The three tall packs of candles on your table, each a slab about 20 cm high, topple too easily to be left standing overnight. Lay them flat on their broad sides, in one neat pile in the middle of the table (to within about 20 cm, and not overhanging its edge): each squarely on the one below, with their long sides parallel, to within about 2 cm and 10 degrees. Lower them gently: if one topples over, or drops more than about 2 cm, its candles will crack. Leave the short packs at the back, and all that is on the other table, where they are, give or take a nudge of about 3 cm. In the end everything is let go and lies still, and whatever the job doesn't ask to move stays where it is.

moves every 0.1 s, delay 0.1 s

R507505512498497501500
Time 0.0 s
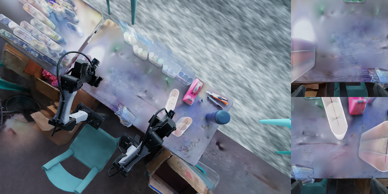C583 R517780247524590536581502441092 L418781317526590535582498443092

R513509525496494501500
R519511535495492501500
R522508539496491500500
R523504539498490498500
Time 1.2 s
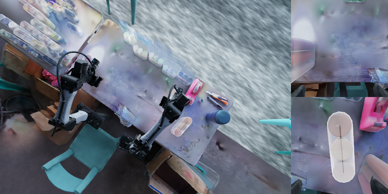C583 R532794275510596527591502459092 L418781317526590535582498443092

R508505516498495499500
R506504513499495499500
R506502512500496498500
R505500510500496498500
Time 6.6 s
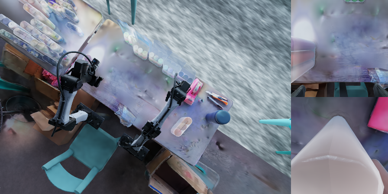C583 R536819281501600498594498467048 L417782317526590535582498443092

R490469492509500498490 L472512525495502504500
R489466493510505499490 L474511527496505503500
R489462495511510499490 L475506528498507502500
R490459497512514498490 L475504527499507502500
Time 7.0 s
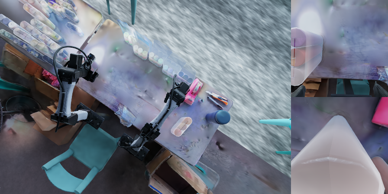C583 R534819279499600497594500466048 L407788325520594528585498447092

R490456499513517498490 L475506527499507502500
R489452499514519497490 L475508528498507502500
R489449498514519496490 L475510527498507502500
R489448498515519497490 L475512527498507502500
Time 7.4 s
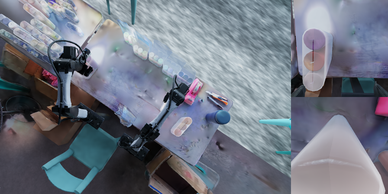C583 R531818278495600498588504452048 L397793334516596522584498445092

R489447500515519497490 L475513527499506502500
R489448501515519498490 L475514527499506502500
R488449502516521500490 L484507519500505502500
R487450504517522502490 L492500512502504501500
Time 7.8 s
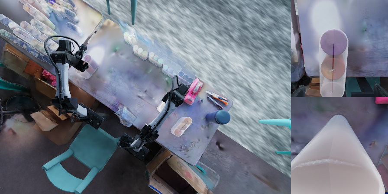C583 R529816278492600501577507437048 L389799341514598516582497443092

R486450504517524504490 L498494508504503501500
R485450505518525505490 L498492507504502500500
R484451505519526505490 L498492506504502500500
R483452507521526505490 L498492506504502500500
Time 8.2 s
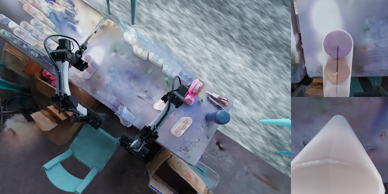C583 R525815279484599506560514422048 L388800342514598515581497441092

R483453512525525503490 L498495504
R482455515528524501490 L499498503
R480455515528523501490 L500499502
R478454515528523502490
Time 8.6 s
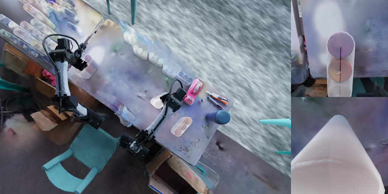C583 R522816281485597521539525411048 L388799343514597517580499440092

R478454517529522502490
R478454519530521502490
R476452520530520503490
R475451521530520503490
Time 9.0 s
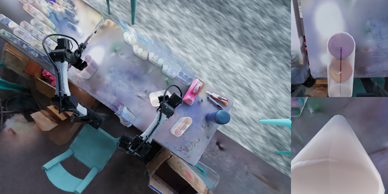C583 R519819282492592538517539409048 L388799343514597518580499440092

R476452522531520502490
R477453523532519500490
R476457523531518498490
R477459523531518495490
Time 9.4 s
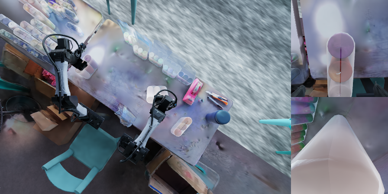C583 R512821287500584555498555416048 L388799343514597518580499440092

R479461523531519493490
R482463522530520492490
R486464521529522492490
R490465521529523491490
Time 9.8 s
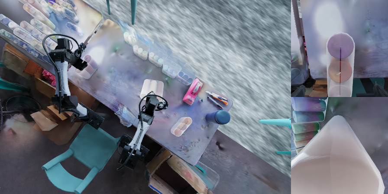C583 R502825292513571569489571430047 L388799343515597518580499440092

R492466520529524491490
R495466520529525490490
R497468522529526490490
R497470522530527490490
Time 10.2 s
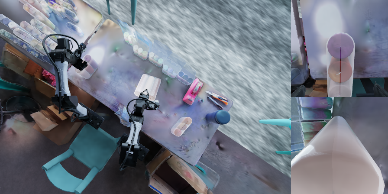C583 R492830297529556578485583446047 L388799343515597518580499440092

R496475520527523492490
R496479517523520493490
R497480514520516494490
R499479511517514495490
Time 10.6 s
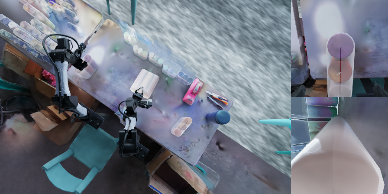C583 R485836303542541581485591462047 L388799343515597518580499440092

R504482508513511496490
R507485506511509497490
R509484505509507497490
R508486504507506496490
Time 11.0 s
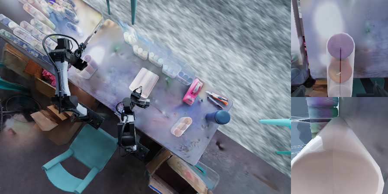C583 R484838305547535581483594470047 L388799343515597518580499440092

R507488503506505496490
R507490503506505496490
R507491502505505496490
R507493501504505497490
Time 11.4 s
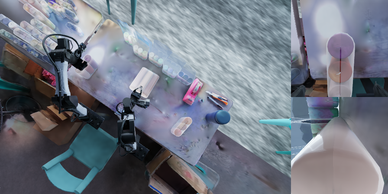C583 R484840305548532582484595473047 L388799343515597518580499440092

R507494501503504497490
R506497501503504497490
R505496501503503498490
R505495500502503498490
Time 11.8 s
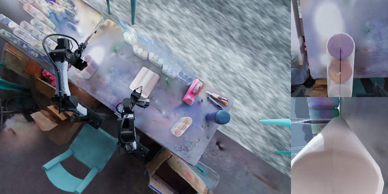C583 R484840306549530582485596475047 L388799343515597518580499440092

R504494500501503498490
R505494500501503498490
R505494500502503498490
R505494500502503498490
R504494500501503498490
R504494500501503498490
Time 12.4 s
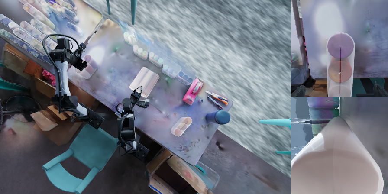C583 R484840306549529582485596475047 L388799343515597518580499440092

R504494500501503498490
R504494500501503499490
R504494500501502499490
R504494501
R504494500
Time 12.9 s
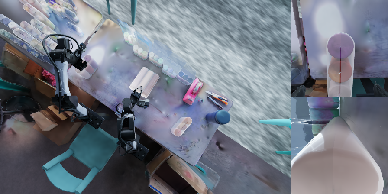C583 R484840306550529582485596475047 L388799343515597518580499440092

R504494501
R503495501
R503495501
R502495501
R502495501
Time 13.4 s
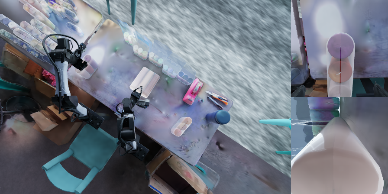C583 R485840306551529581485596475047 L388799343515597518580499440092

R502495501
R501495501
R501495501
R501496501
R501496501
R500496501
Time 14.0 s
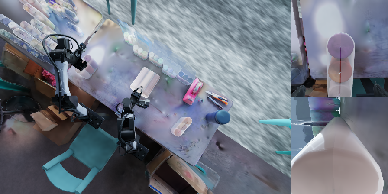C583 R485840306551529581486596474047 L388799343515597518580499440092

R499497501
R499497501
R499497501
R498500501500500501540 L500506500498500502500
R498504501498500502540 L500512499496500503500
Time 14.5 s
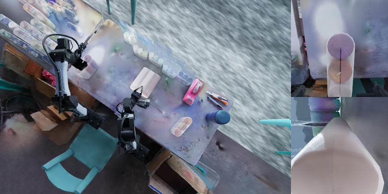C583 R485840305552529580486596474052 L388799343515597518580499440092

R498508501495500505535 L499517498494501505500
R495510504494498508506 L499520497492501506500
R493507506494498510500 L499523495491501507500
R490508507494497512500 L500525494491501507500
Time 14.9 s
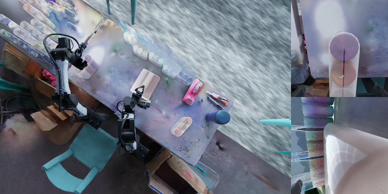C583 R488843304555537575484593465092 L387802344512598515580499440092

R485506502496496512500 L501525492491501507500
R481503498497496512500 L501526492491501507500
R477502491499496510500 L501526493491501506500
R473502487501496508500 L501526493492501506500
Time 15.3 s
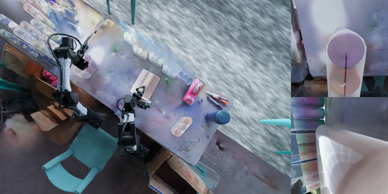C583 R488844302553547571478588459092 L387807344508599509580499440092

R476506488501495506500 L501520493493501505500
R478511483499496505500 L502518492494501505500
R481513481498497504500 L502518492494501504500
R480510481498497504500 L502518492494501504500
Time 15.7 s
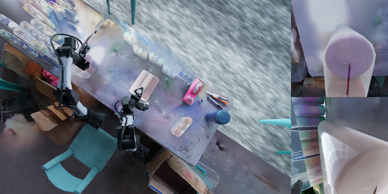C583 R484842299551546573476589460092 L387811344505600506580499440092

R482509485499498504500 L502516492494501504500
R485510486498498504500 L502515493494501504500
R486511486498498503500 L502515493495501504500
R486511486497498503500 L502516493495501504500
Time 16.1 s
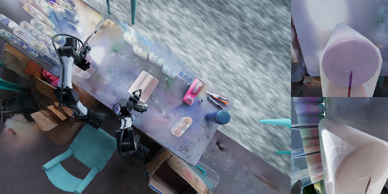C583 R481841296550546573476589461092 L387814344504600504580499440092

R485510486497498503500 L502515492495501504500
R485510487498498503500 L502515492494501504500
R486510487498498503500 L502515492494501503500
R489512489497498503500 L502513492495502503500
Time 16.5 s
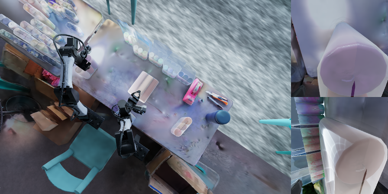C583 R479840294550546573476589461092 L386816344503600503580499441092

R490512491498498503500 L502511492496502503500
R491512493498497503500 L503509492496502503500
R491512493498497503500 L503508492496502503500
R490511494498497503500 L503508492496502503500
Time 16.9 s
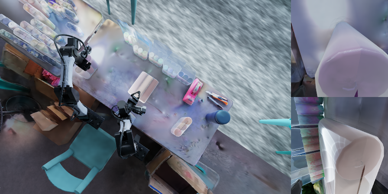C583 R479841293551546573476589461092 L387817344502600501580499440092

R490511495498497503500 L501506494497501502500
R491509497498498503500 L500503496
R494507498499498503500 L500502497
R496506499 L500501498
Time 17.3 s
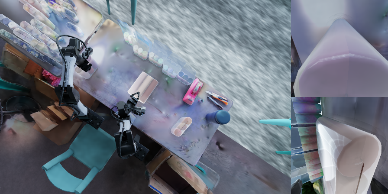C583 R477842292549547573475588460092 L387819342500600499579499439092

R497505499
R498503500
R498503500
R499502500
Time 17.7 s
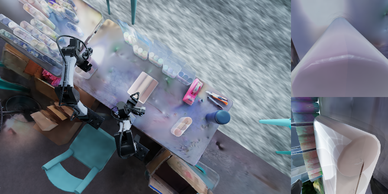C583 R477843291548548573474588460092 L387819342500600498580499439092

R499502500
R500502500
hold
R501505502495498502500 L501499500500500500460
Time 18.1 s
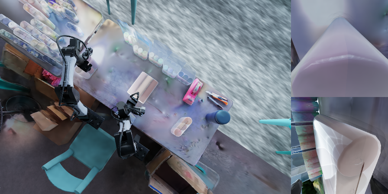C583 R476843291548548574474588459092 L387819342500600498580499439092

R502507503491496505500 L502499499500500500460
R501505507489496507500 L502499499500500500460
R500502510490495510500 L501499499500500500460
R495500506494494509500 L500499500500500500460
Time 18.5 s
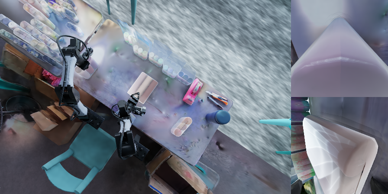C583 R477846290544558568473581448092 L387819342500600498580499439047

R493499500497493507500 L500499500500500500460
R491498494498494505500 L500499500500500500460
R492500489497495503500
R493504485496496501500
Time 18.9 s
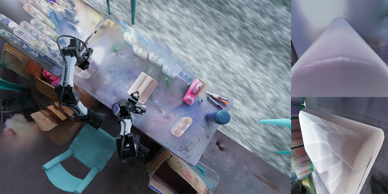C583 R475844291538562569470579446092 L387819342500600498580499439047

R496507487496497501500
R496506488496497501500
R496504488496497501500
R495503488497497501500
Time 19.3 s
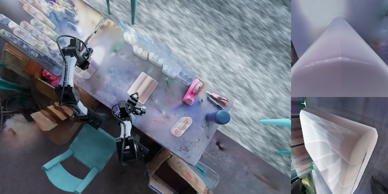C583 R474843289536562569471578445092 L387819342500600498580499439047

R495502488497497501500
R495504488496497501500
R497505490496498501500
R498507492497498501500
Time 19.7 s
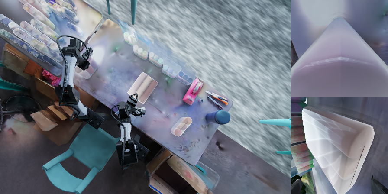C583 R473841287535562570472579445092 L387819342500600498580499439047

R499508492496498501500
R499509493496498501500
R498507494497499501500
R499508494497499501500
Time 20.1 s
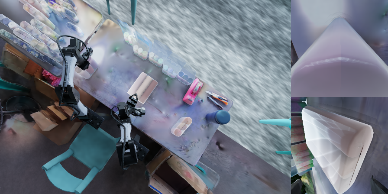C583 R473841287535562570472578445092 L387819342500600498580499439047

R499507494497499500500
R499505496
R499502498
hold
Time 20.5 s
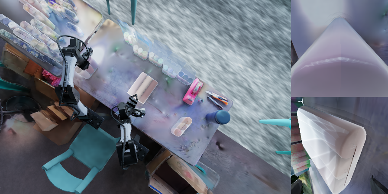C583 R473843286534564569472577442092 L387819342500600498580499439047

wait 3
R506479492502498499500 L500483500
R513459483504497498500 L500467500
R517449484504494498500 L503464501503495498490
R522454488501492497500 L506466507509490496490
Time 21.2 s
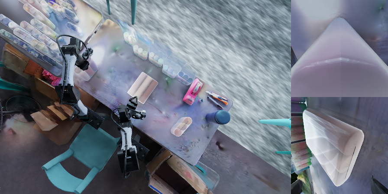C583 R474836281533564570473577442092 L387816340500600491580495440047

R521463490497490496500 L509471506510486495490
R511471500499491497500 L509476503508489495490
R512465504499489498500 L511474501508487494490
R519466499494487498500 L513470499509485493490
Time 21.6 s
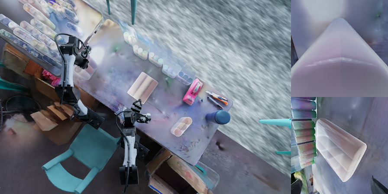C583 R481827274530566569478575437092 L388813341502600494586495449047

R523462498494486498500 L515468498509484492490
R521457500496483497500 L518468497509483490490
R521459499494481497500 L520467495508482489490
R520462499494481497500 L520467495508483489490
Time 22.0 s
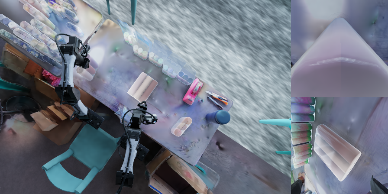C583 R490819269524575562483566427092 L391812340506600493592492462047

R521461500495480496500 L522466493508483488490
R523463498493480496500 L523466493508483487490
R523465499494481496500 L522467492507484487490
R525463500495481496500 L524470490506483486490
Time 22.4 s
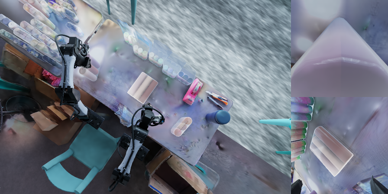C583 R498810264516582554494556417092 L395810339513599494597486478047

R527464497494480496500 L525472489505483485490
R527465498495482495500 L525474487504484485490
R531467498495481493500 L529474485504484483490
R534470495494480493500 L533475485505483481490
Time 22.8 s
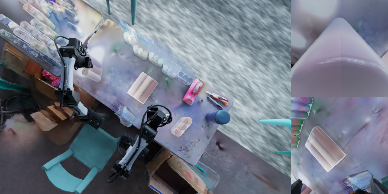C583 R505801260509588546506546411092 L399807337521598496598479494047

R532475496495482493500 L532475486506485482490
R535482494495481492500 L535472484506485480490
R538487491494480491500 L537471483506484478490
R534491493495483491500 L533473485506486480490
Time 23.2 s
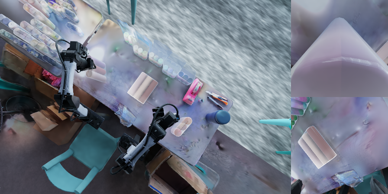C583 R514795256505592538521536409092 L405806334530596501595470509047

R536496492495481490500 L535472484506485479490
R539499487494481490500 L537471484506485477490
R537499488495484490500 L534472485505487479490
R538501487493482490500 L537471483505487477490
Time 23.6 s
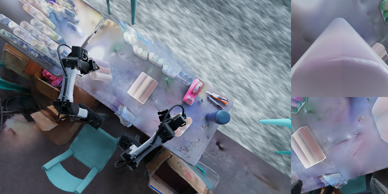C583 R524794252505594533537529412092 L412804331538592510589461522047

R541501484492481489500 L540472482507486476490
R538501486493484490500 L536473484507489478490
R539503483492484490500 L539473479507489476490
R542502482491482490500 L542476479509489475490
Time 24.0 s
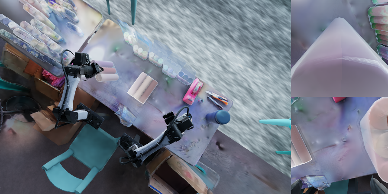C583 R533796248507596527552520417092 L420804328545587521581450532047

R539502484492485490500 L537476482508491478490
R540504482491484490500 L537476478507490477490
R542504481491483490500 L538477481509489477490
R539502482492485491500 L532476484509490480490
